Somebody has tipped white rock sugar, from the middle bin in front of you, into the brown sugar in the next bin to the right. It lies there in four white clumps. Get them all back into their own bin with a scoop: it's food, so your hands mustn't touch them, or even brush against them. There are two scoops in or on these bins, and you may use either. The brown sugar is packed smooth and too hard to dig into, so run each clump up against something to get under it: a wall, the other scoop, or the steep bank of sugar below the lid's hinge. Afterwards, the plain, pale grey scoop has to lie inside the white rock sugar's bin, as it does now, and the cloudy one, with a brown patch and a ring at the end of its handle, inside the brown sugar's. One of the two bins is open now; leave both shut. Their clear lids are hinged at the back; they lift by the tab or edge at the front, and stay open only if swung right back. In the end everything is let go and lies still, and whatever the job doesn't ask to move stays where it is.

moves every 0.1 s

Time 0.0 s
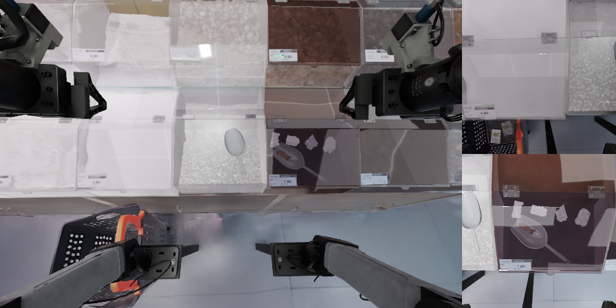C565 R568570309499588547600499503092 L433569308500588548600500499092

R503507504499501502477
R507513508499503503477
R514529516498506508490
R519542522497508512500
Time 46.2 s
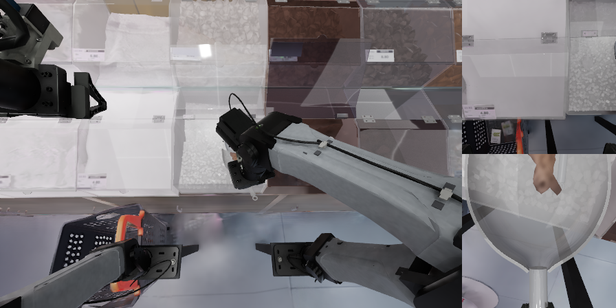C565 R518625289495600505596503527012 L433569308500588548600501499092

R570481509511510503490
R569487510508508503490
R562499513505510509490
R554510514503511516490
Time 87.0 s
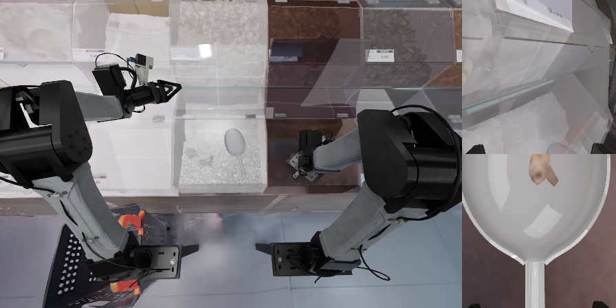C565 R578667316537588530568496426079 L458619373579523557558440445076

R500499503 L515506513500499500500
R500499502 L516502514502499501500
R500499502 L511488505513500506500
R500499502 L505475497524501511500
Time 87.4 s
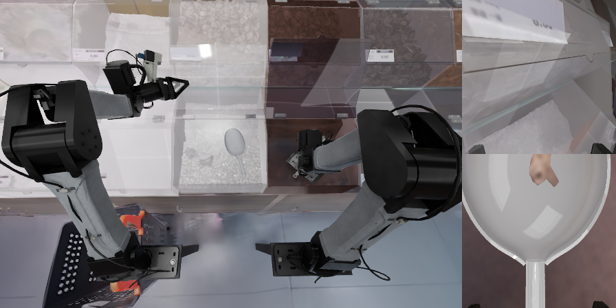C565 R578667316537588530568497426079 L463617377579519559559447438076

R500499502 L500463486533502517500
L499453476538502521500
L501435471543502527500
L503420468547503532500
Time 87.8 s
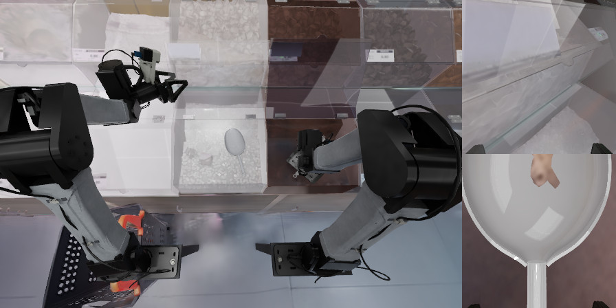C565 R578666316537588531568497426079 L463610373576515563565475428076

L503419453544501535500
L504430438538498536500
L505456426529495535500
L504475423523492534500
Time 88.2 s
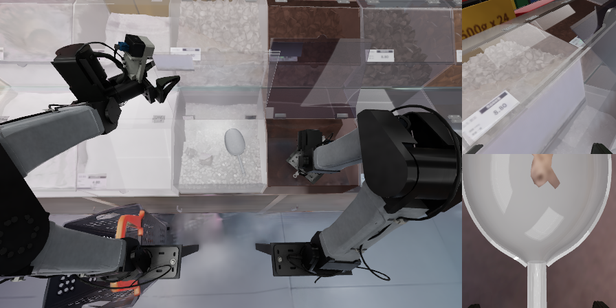C565 R578666316537588531568497426079 L464585352569515571566529430076

L507493424520489535500
L508503426520486536500
L516515433520488536500
L522523440519490535500
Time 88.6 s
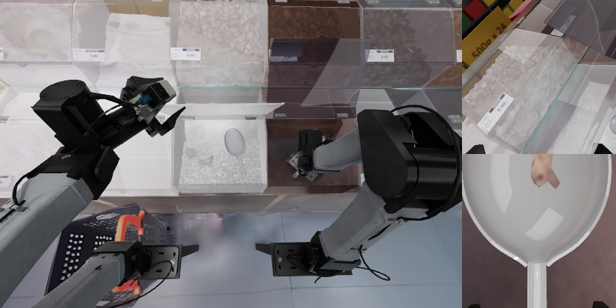C565 R578666316537588531568497426079 L472583326559519579554563444076

L530534451515494533500
L532541459511495532500
R499492498 L529547470507493530500
R498484497 L525550476505490529500
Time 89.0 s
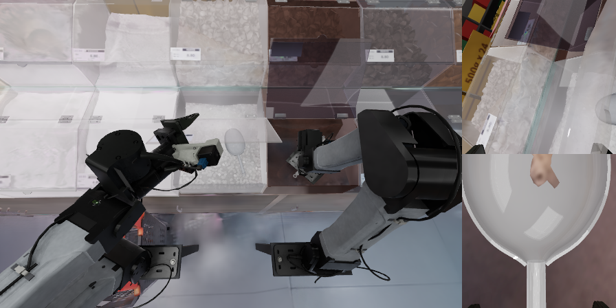C565 R578666316537588530568497426079 L490594309557526578529582451076

R494468495 L515552480504486530500
R491455496 L507554482504483531500
R487446502503500498500 L497559486504480532500
R481442509505498496500 L492562489505477532500
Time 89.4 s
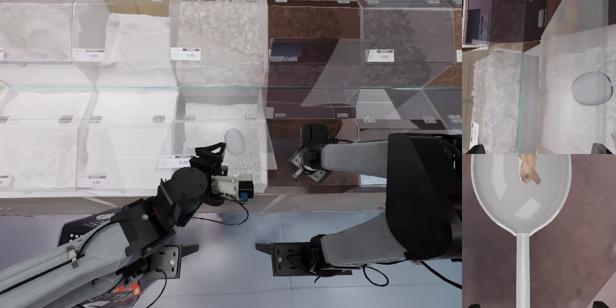C565 R576653311538589526568493427079 L501612300543541581503589454076

R477439520507496492500 L483563491504477531500
R475437524508496488500 L477560491503478528500
R473439527509495484500 L474551494503480519500
R473441527509494481500 L477544497503481511500
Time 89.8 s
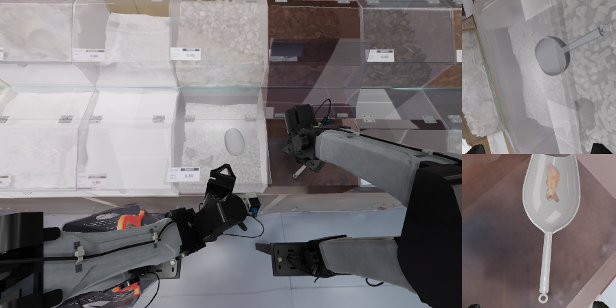C565 R567636316546583532573485434079 L500635296518551584482586452076

R471443529510493478500 L481537501503482503500
R470445531510492476500 L485534502503482497500
R466456536509492474500 L489527505503484492500
R463466538507491472500 L490524505504485490500
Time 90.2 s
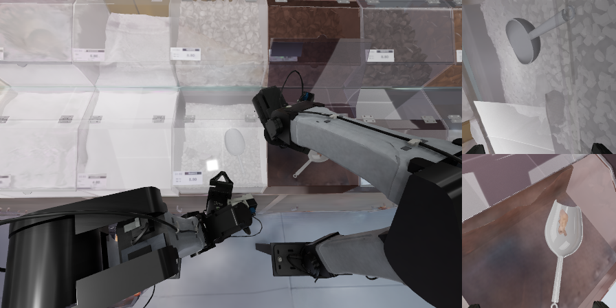C565 R555621326559568543576471442079 L497649296506551586488585450076

R460474543507491471500 L491518500503488491500
R458476547507490471500 L491515496503489492500
R458478553507490471500 L493503485503492494500
R459480555506489470500 L493494478503494496500
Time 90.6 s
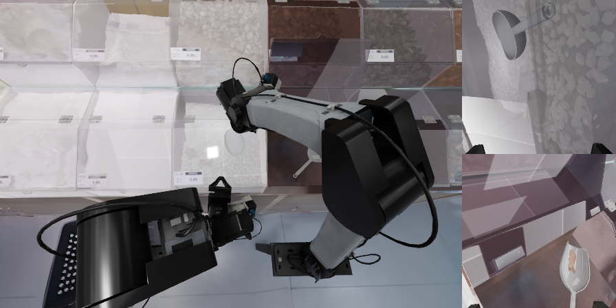C565 R541616343568548555573456448079 L495655292502552586493585449076

R465483557504490473500 L494483480503495495500
R471485557501492476500 L498472488505494491500
R492494546498495482500 L500469494505494491500
R510504535497497487500 L499471496505495492500
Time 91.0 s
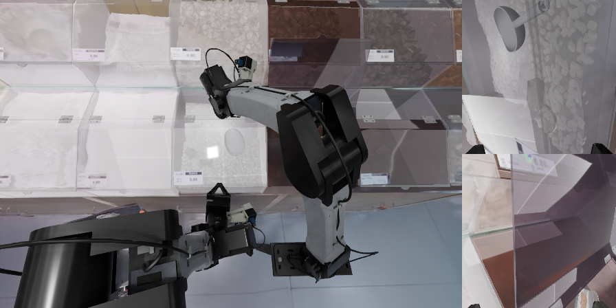C565 R532613362570533564570449450079 L495650287501552586494585448076

R519509521494499489500 L498473496505496493500
R522514511492500490500 L497473496504496494500
R513517502491499491500 L498479499504497495500
R505517498492499493500 L499485501504497494500
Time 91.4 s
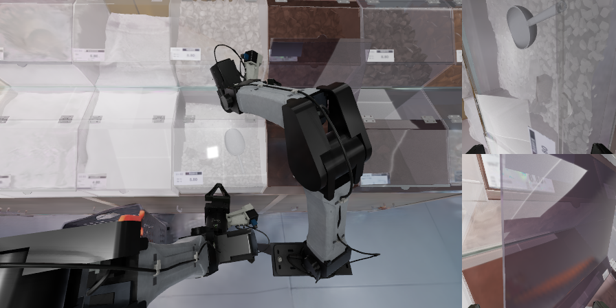C565 R537612367571529564567446450079 L495645285501551586497586449076

R501515498493499495500 L497491502503497497500
R501514498495499496500 L496493502503498498500
R501513498495500497500 L497492502503498498500
R501513498495500497500 L497492502503498498500
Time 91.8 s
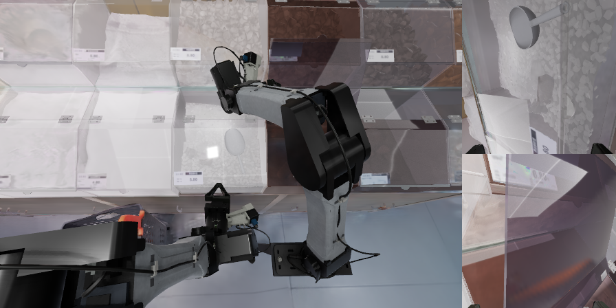C565 R537613366571530564566443452079 L495644285501551586498586449076

R501511499497500498500 L497494502503498499500
R500505500 L497497501
L497499501
hold
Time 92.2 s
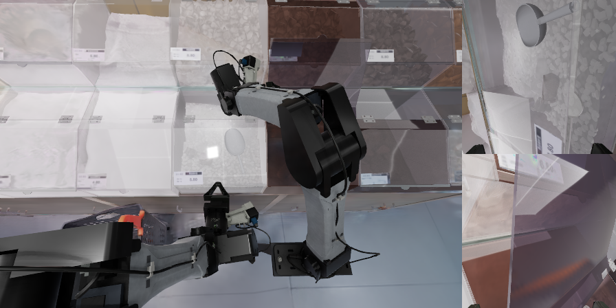C565 R537616366572530563566440454079 L495642285501548588501588452076

hold
hold
hold
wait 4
R505501505
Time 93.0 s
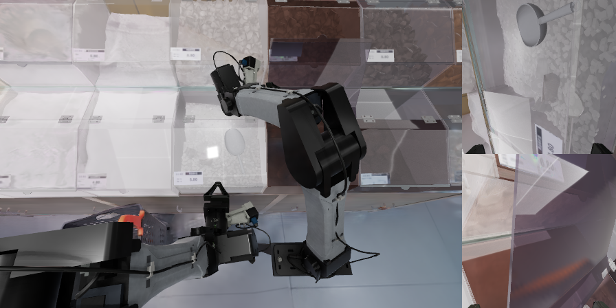C565 R537616366572530563565440454079 L495642285501548588501588452076

R511504509
R516507512
R518511512496500498500
R516514513495499499500
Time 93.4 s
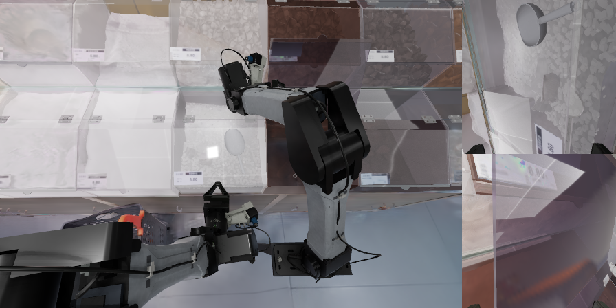C565 R542616369573528562565442450079 L495642285501548588501588452076

R514516514495498499500
R514510515498498500500
R515503516500498501500
R509487510506500503500
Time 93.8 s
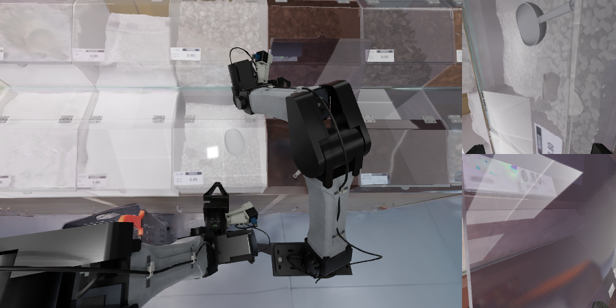C565 R548617374574526562564444448079 L494642285500548588500588452076

R503475504512502506500
R498460497519503510500
R499443491526505514500
R501425481533506522500
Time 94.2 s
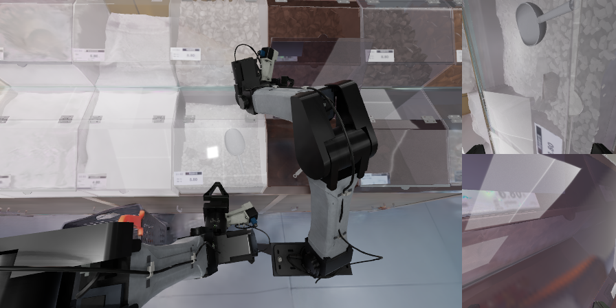C565 R549613374574524563566454441080 L494642285500548588500588452076

R502411474540507528500
R504406462545506538500
R505412452546504544500
R505435440542500548500
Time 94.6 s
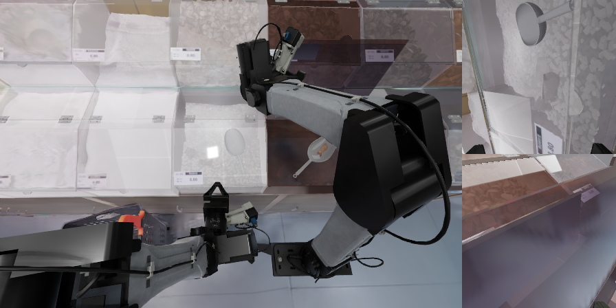C565 R549593364570523568571493430080 L494642285500548588500588452076

R502457434537496550500
R501483430528489549500
R499498429522483547500
R513509436516481543500
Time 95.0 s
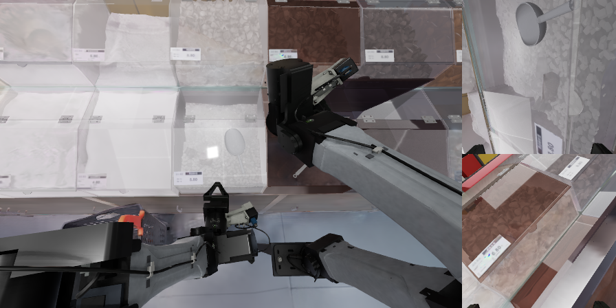C565 R553585336550529582566549443080 L494642285500548588500588452076

R526513443511481540500
R545514457510488533500
R555520465507492526500
R545524474506489521500
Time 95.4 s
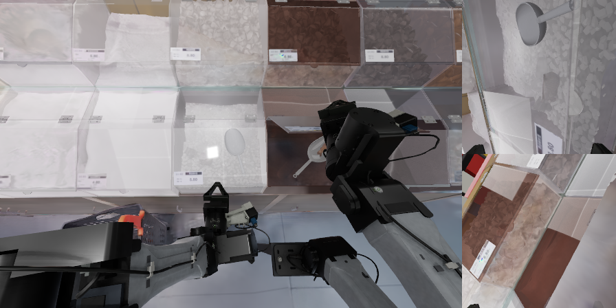C565 R575592318540533586547573450080 L494642285500548588500588452076

R539525477505487519500
R531529477503485517500
R527531476502484515500
R517539478500482518500
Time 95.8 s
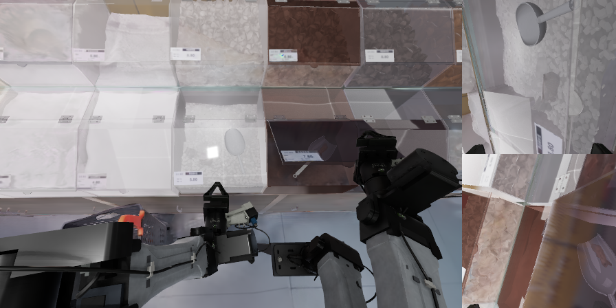C565 R595607305536541583528580448080 L494642285500548588500588452076

R509545480499481520500
R501550487500479524500
R498549491502479526500
R496541498505480525500
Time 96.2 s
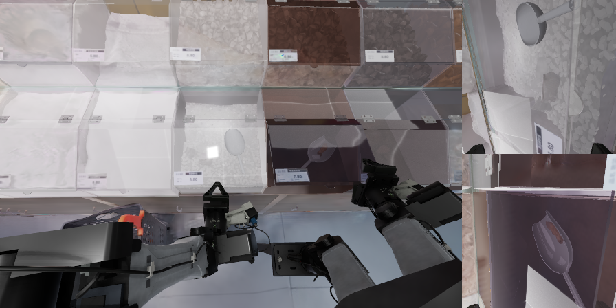C565 R601631296515558580504581441080 L494642285500548588500588452076

R498531503509482522500
R504519510513484515500
R509513514515485509500
R508513512514487504500
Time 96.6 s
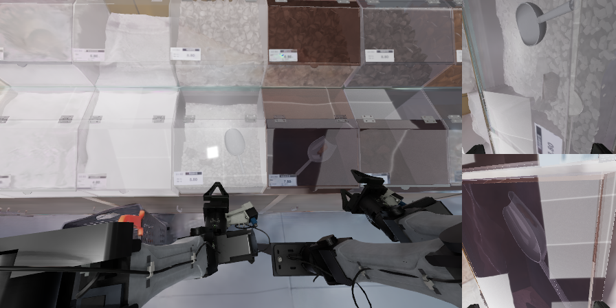C565 R601645295495558582491581442080 L494642285500548588500588452076

R506515510513488501500
R505512506512490498500
R505511503511491497500
R506498493510493496500
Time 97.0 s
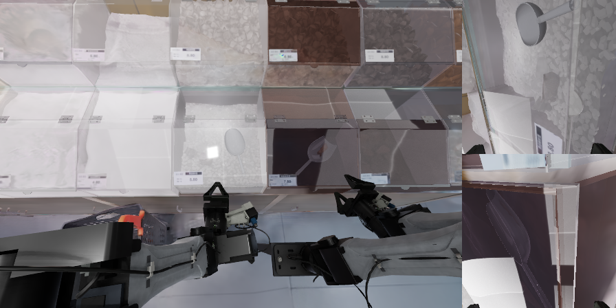C565 R601655294485554583490583445080 L494642285500548588500588452076

R508486485509495495500
R510474486509496493500
R514468491510495489500
R518463498511495487500
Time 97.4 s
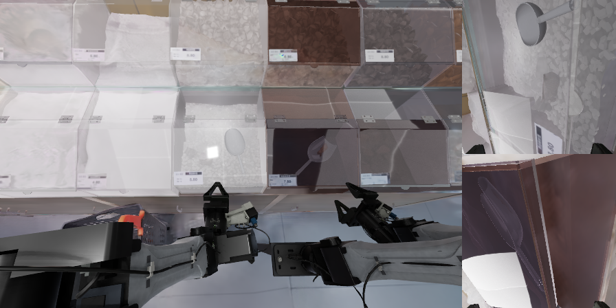C565 R600653287482553583487582445080 L494642285500548588500588452076

R519463500511496487500
R517464501510497489500
R516464501509498491500
R516471504508499491500
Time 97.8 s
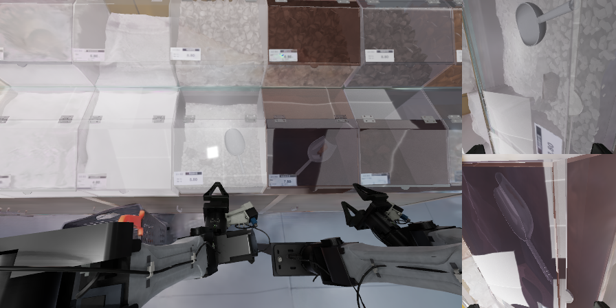C565 R601647285482552583491584446080 L494642285500548588500588452076

R516477506508499491500
R513481506508499494500
R512483506508500495500
R512483506508500495500
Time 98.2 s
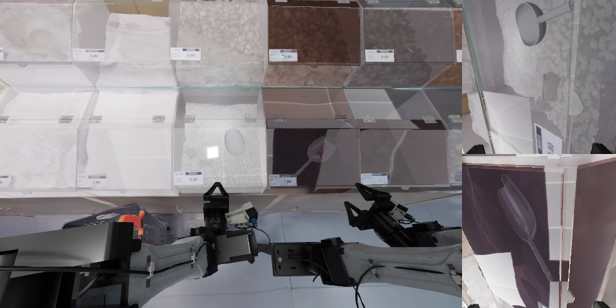C565 R602645285483552584494584447080 L494642285500548588500588452076

R511484506507500496500
R510485506506500496500
R506489504505500497500
R502494502
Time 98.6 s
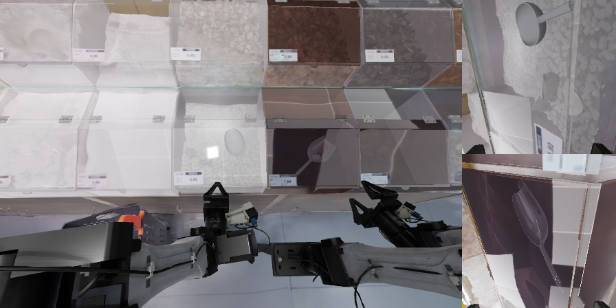C565 R605642286485548586497587451080 L494642285500548588500588452076

R501498501
hold
hold
hold
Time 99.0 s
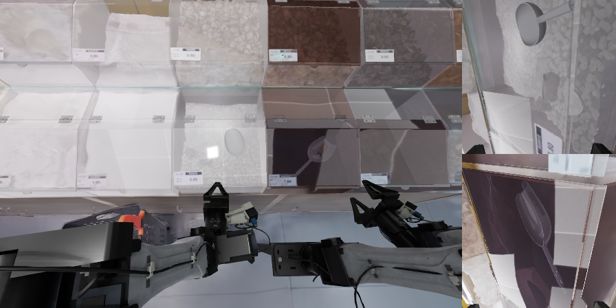C565 R605641286485547587498588452080 L494642285500548588500588452076

hold
hold
hold
hold
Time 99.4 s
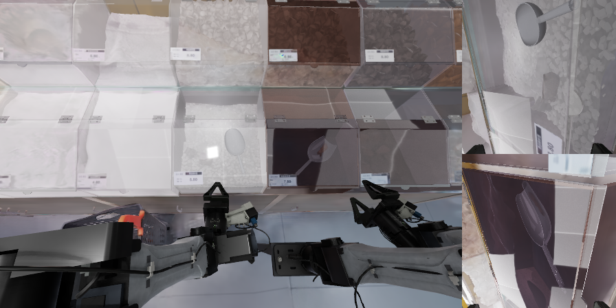C565 R605641286485547587498588452080 L494642285500548588500588452076

hold
hold
hold
hold
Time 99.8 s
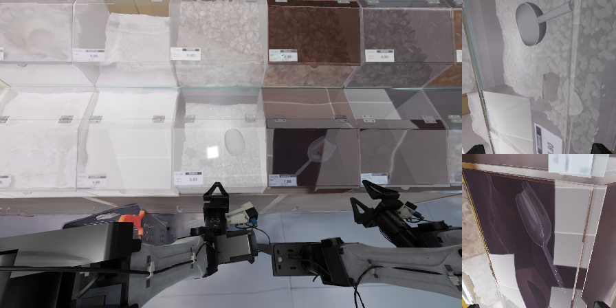C565 R605641286485547587498588452080 L494642285500548588500588452076

hold
hold
hold
hold
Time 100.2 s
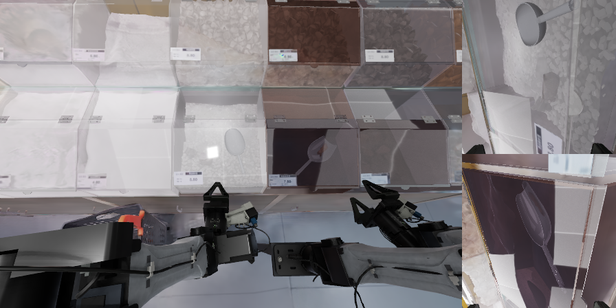C565 R605641286485547587498588452080 L494642285500548588500588452076

done
